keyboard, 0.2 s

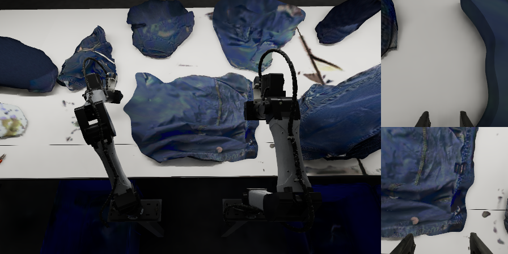R 227 673 479, -3 83 55, 100 1 4, 55. L -381 902 743, 18 75 63, 98 -8 -19, 31. Camera 952, -1 85 52, 100 1 0

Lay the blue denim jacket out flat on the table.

L> d4 r26 s21 k2 q2 j1 z9
